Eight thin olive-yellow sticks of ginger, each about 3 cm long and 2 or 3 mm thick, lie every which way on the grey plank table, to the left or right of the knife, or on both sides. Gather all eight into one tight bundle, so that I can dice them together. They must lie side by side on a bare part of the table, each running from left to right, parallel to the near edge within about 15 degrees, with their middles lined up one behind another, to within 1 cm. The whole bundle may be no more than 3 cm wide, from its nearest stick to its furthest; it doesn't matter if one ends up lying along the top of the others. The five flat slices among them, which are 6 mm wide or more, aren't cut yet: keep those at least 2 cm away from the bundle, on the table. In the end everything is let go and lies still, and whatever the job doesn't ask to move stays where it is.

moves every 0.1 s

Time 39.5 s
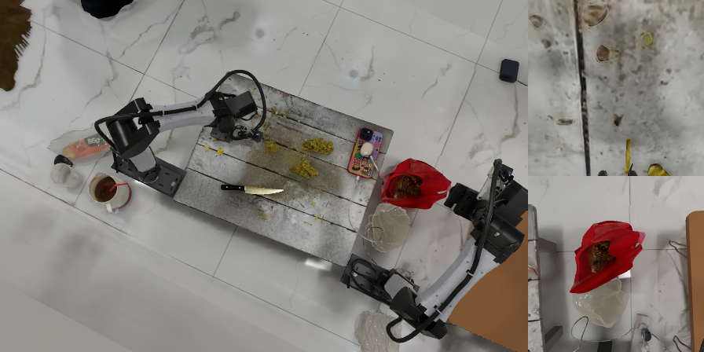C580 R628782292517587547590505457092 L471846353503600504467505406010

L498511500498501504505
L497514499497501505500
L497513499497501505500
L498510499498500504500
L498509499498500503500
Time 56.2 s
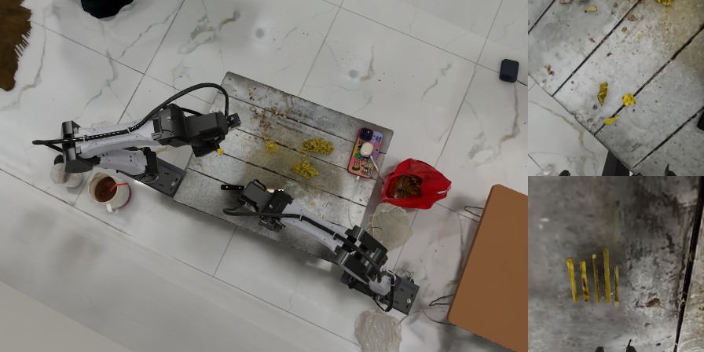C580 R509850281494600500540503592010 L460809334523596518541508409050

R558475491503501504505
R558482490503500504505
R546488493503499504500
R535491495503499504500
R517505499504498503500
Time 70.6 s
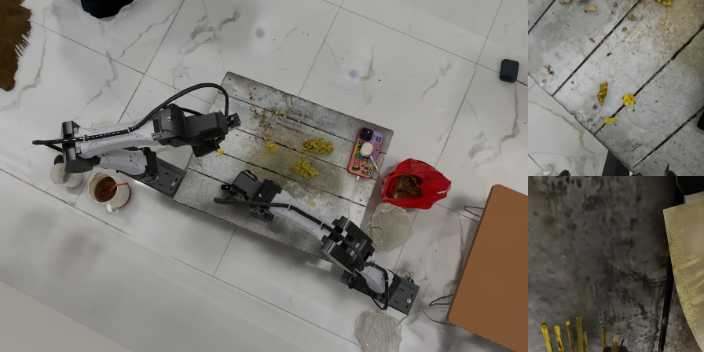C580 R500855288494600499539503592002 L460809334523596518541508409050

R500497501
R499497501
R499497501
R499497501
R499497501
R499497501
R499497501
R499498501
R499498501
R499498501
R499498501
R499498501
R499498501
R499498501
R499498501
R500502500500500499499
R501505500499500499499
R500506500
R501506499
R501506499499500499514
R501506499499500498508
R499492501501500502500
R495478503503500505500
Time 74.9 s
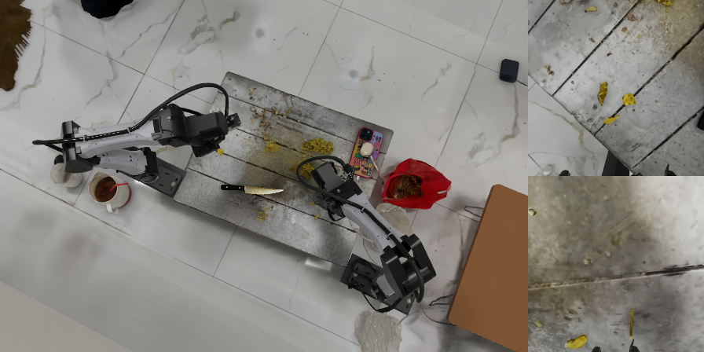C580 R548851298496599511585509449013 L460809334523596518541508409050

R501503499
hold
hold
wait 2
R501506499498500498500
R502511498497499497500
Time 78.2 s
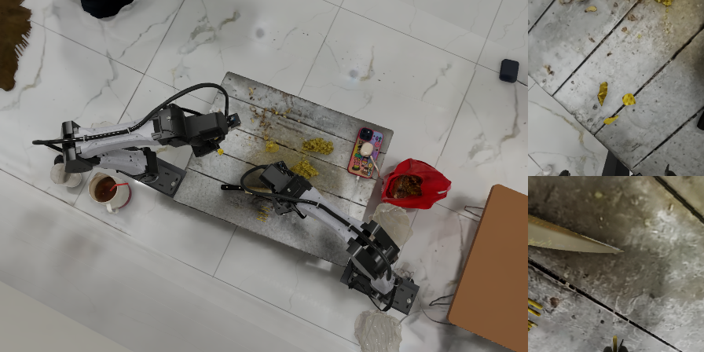C580 R513848293494600503594505535001 L460809334523596518541508409050

R443495500504434499499
R455495500503433500499
R475505502503443501499
R486515503503453502499
R493511501503470501499
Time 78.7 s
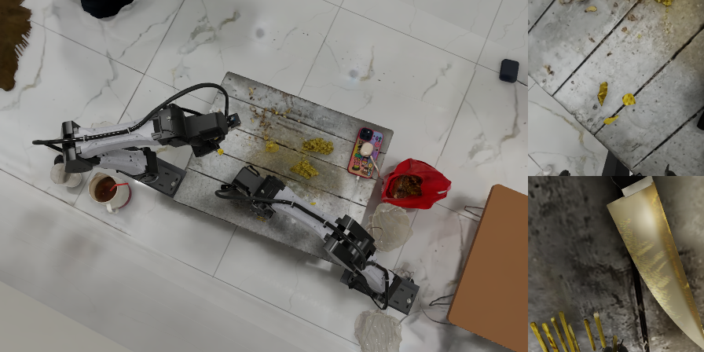C580 R501853291493600500549504587001 L460809334523596518541508409050

R498505497501482499499
R498499498501490500499
R497496498501494501499
R497496498501496501499
R497496498
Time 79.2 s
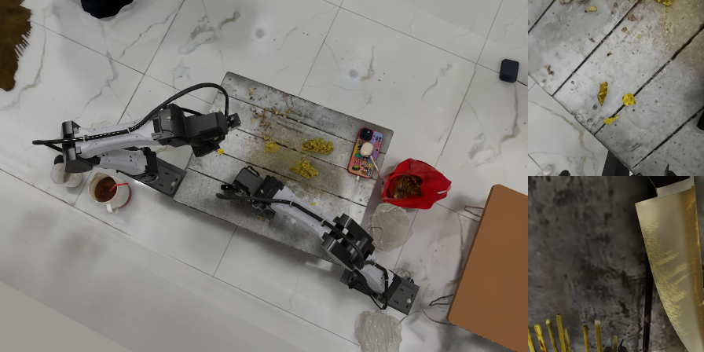C580 R501855290494600498540504592001 L460809334523596518541508409050

R497496499
R498496499
R498496500
R499496501
R499496501
R499496501
R499496501
R499497501
R499497501
R499497500
R499497500
R499497500
R500497501
R500497501
R500497500
R500497500
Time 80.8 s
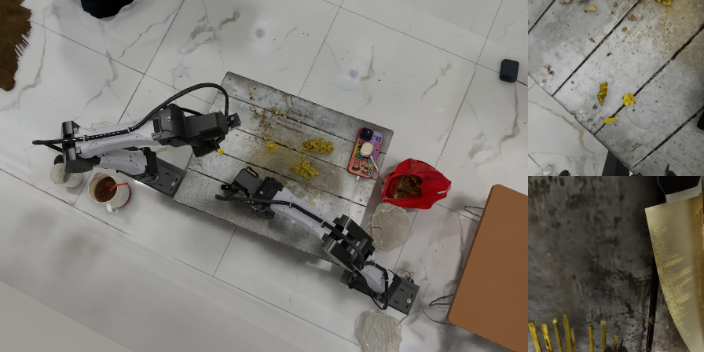C580 R501854290494600499538503592001 L460809334523596518541508409050

hold
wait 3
R501505499500500498499
R502509498499500497499
R502509499
R502509499
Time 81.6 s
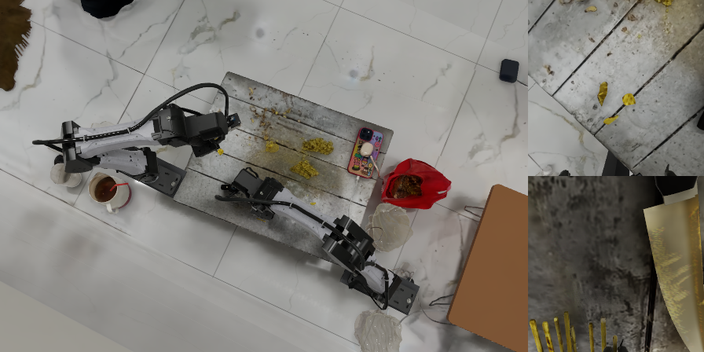C580 R500854290494600500538503593001 L460809334523596518541508409050

R502509499498501498514
R502509499498501498509
R499495500501501501500
R497481502503501504500
R494482495503501504535
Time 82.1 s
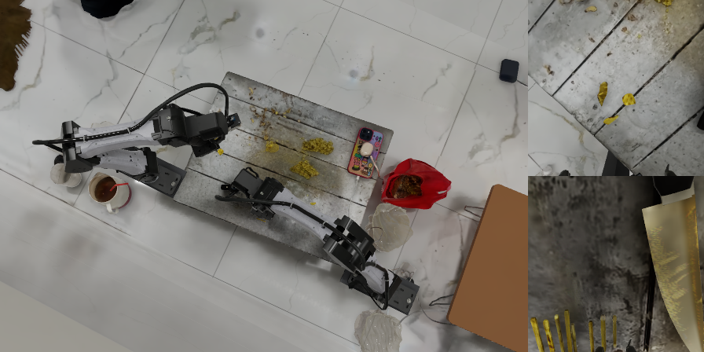C580 R500852290493600501538502593019 L460809334523596518541508409050

R492485488502501504535
R492494484500501502521
R493501483499501500506
R496503490499502500523
R499504495499502500520
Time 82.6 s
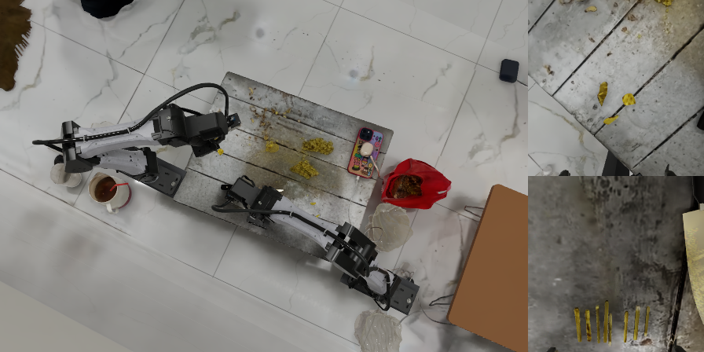C580 R498850285491600502537502593065 L460809334523596518541508409050

R500503499499502500509
R500502499
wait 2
R500508499499502498500
R501516499498502496500
R502519498497501496500
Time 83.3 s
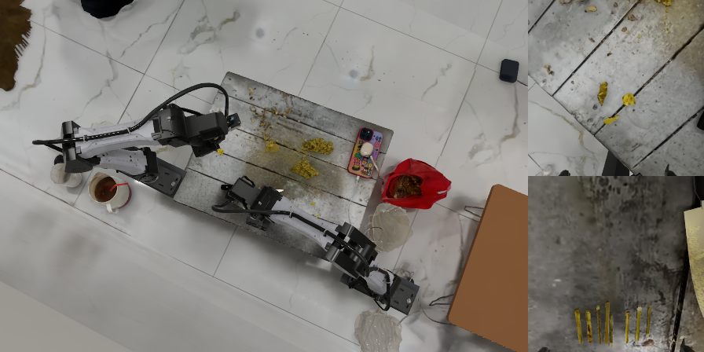C580 R498851285492600501538502592069 L460809334523596518541508409050

R502523497496501495500
R503523497496501495500
R503522497496501495500
R502518498497500496500
R501515499498500497500
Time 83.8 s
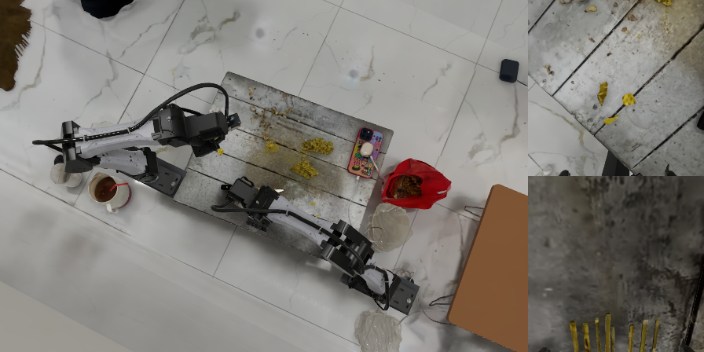C580 R499855284495600499538503592069 L460809334523596518541508409050

R501513499498500497500
R501512499498500497500
R500512499498500497500
R500512499498500497500
R499509500
R498503501
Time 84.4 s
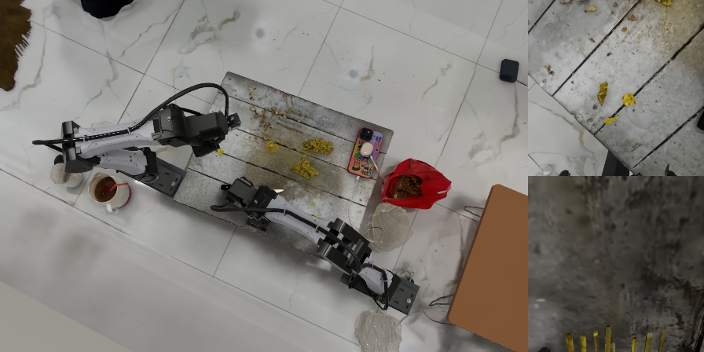C580 R499857284497600498538503592069 L460809334523596518541508409050

R499503500
R500502499
R500502499
R500502499
R500502499
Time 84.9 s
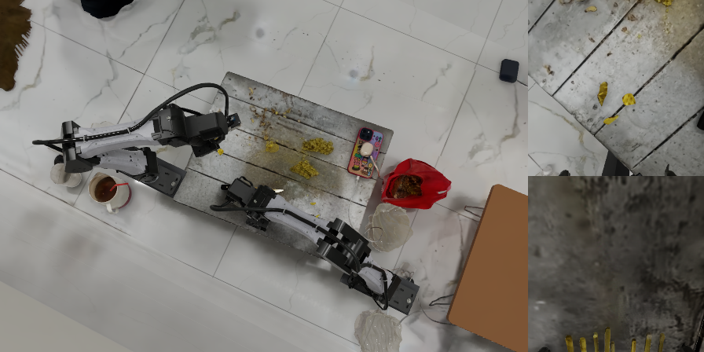C580 R499857284497600498538503592069 L460809334523596518541508409050

R501502499
R501502499500501500489
R501502499500501500489
R501502500500501500482
R502502500500500500487
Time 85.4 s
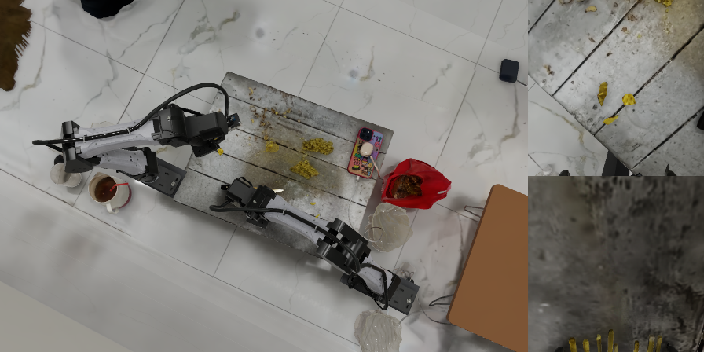C580 R498857284496600498539503592050 L460809334523596518541508409050

R502502500500500499482
R503502500500500499488
R503502500500500499483
R503502500499500499488
R503502500499500499492
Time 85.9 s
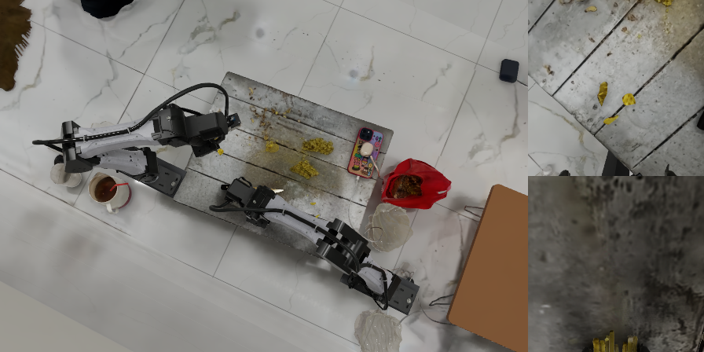C580 R498857284496600498539503592023 L460809334523596518541508409050

R503502500
R503502500
R503502500
R503502500500500500515
R503502500500500500515
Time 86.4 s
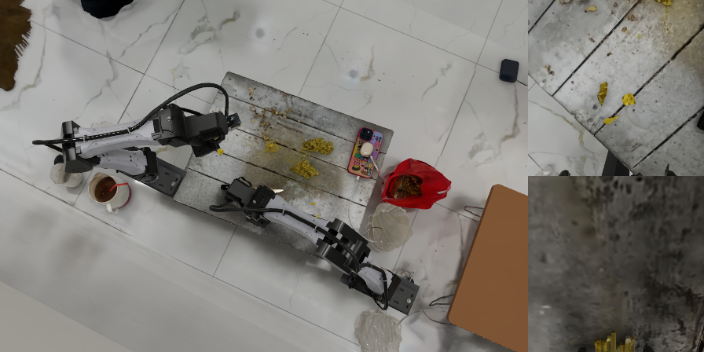C580 R498857284497600499539503592032 L460809334523596518541508409050

R501493500501500501526
R499485500501500504519
R496473500502500507509
R494461501504500510500
R499447498502500507500
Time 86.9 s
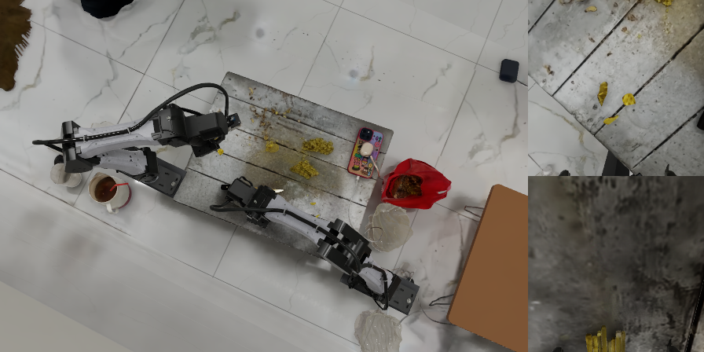C580 R499855285497600500539501592054 L460809334523596518541508409050

R503434496500500504500
R501432497500500503500
R496435501501500505500
R494449502502500507500
R493463503503500508500
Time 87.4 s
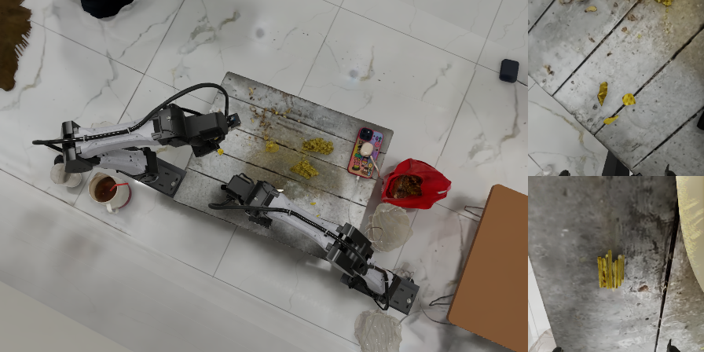C580 R502842283503600496539502592054 L460809334523596518541508409050

R495472502503500508500
R495473501503500507500
R495473501503500507500
R495473501503500507500
R495475501502500507500
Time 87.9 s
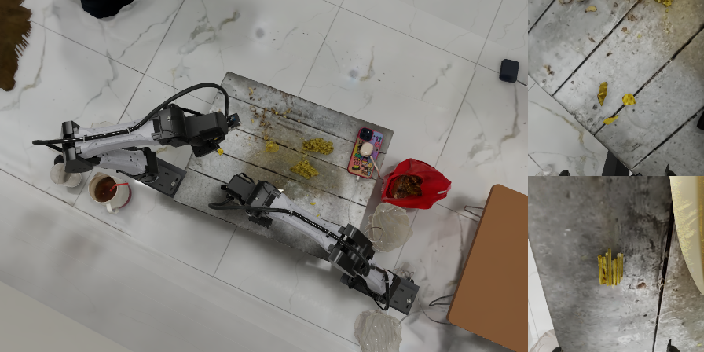C580 R501838283500600498539502592054 L460809334523596518541508409050

R496480501502500506500
R498490500501500503500
hold
R501503500
R501503500
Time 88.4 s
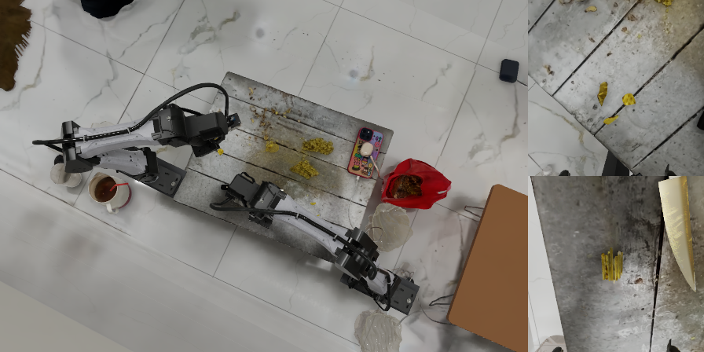C580 R500834284496600500539502592054 L460809334523596518541508409050

R501503500
R501503500
R501503500
R501503500
R500503500
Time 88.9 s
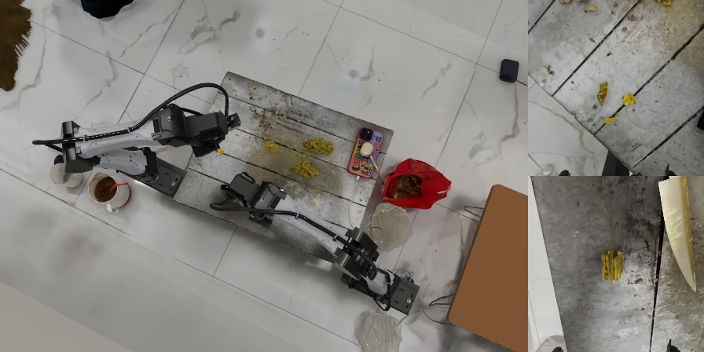C580 R500834284496600500539502592054 L460809334523596518541508409050

R501503500
R501503500
R500503500
R500503499
R501503500
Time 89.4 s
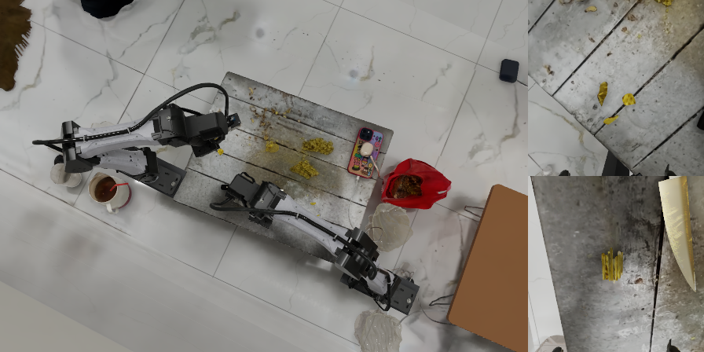C580 R500834284496600500539502592054 L460809334523596518541508409050

R501503500
R501503499
R501503499
R501503500
R501503500
R501502499
R501502499
R501502500
R501502500
done
